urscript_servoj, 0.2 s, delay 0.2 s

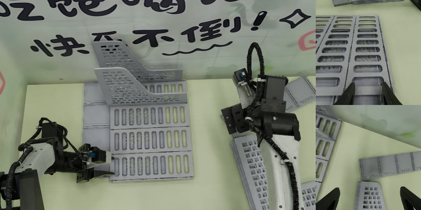R joints -8 87 76 -50 -4 -25, 372 -271 175, 48 1 -88, 26 -95 14, 93. L joints 4 107 51 -43 58 100, 268 107 36, -2 -86 -51, -100 2 1, 40. Camera 56 -22 1050, 36 -2 -93, -5 -100 0
servoj([-0.1438, 1.5220, 1.3230, -0.8765, -0.0719, -0.4277]) # right
rq_move(3) # right
servoj([0.0754, 1.8759, 0.8941, -0.7571, 1.0207, 1.7530]) # left
rq_move(146) # left

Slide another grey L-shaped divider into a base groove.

servoj([-0.2244, 1.7269, 1.3942, -1.1272, -0.0373, -0.5335]) # right
rq_move(0) # right
servoj([0.0756, 1.8740, 0.8990, -0.7642, 1.0353, 1.7528]) # left
